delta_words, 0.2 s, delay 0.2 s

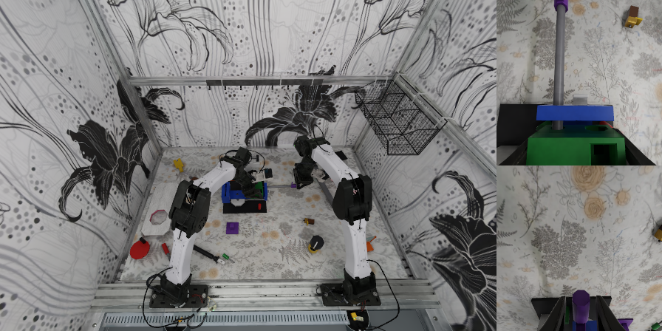R 225 791 550, -12 99 -4, 2 -4 -100, 32. L 45 799 524, 60 80 0, 3 -2 -100, 66. Camera 895, 0 77 64, 100 1 0

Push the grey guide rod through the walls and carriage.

R right 5 up 11 away 1 tipaway 0 open 1 L right 0 tipaway 0 close 41
